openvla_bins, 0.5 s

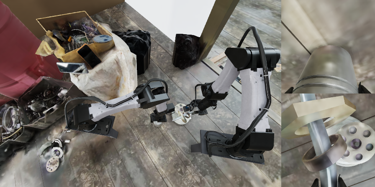R 353 126 813, -22 50 84, -18 -87 47, 20. L 134 217 933, 6 55 83, 100 -6 -4, 70. Camera 1001, -7 -45 -89

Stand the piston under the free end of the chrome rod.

128 128 128 128 128 128 0 128 130 134 128 128 129 82
